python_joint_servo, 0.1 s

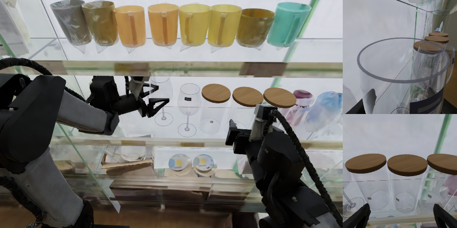R joints 20 27 6 14 24 4, 268 -204 132, 99 -6 -13, -6 -100 -1, 92. L joints -5 96 38 52 54 7, 388 60 146, 51 -86 -6, -86 -51 -3, 77. Camera -88 0 513, 72 4 -69, 4 -100 -1
right.servo_j([0.354, 0.477, 0.097, 0.239, 0.411, 0.061])
right.gripper.move(0.092)
left.servo_j([-0.083, 1.681, 0.670, 0.902, 0.943, 0.117])
left.gripper.move(0.077)

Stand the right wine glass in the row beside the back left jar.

right.servo_j([0.261, 0.425, 0.094, 0.199, 0.259, 0.039])
right.gripper.move(0.093)
left.servo_j([-0.116, 1.694, 0.638, 0.941, 0.871, 0.080])
left.gripper.move(0.066)
